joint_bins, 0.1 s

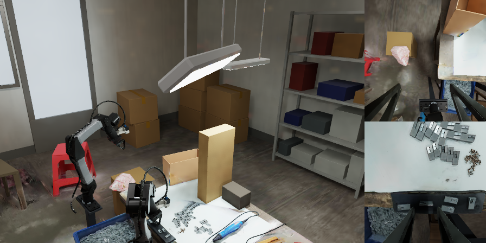R joints 48 74 41 -45 13 49, 184 -162 51, 29 0 -96, -5 -100 -1, 43. L joints 12 77 97 -83 6 12, 276 354 296, 46 0 -89, -2 -100 -1, 93. Camera -526 -1172 1089, 62 70 -35, 75 -67 0

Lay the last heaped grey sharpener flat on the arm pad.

121 136 136 120 118 122 118 128 128 128 128 128 128 255
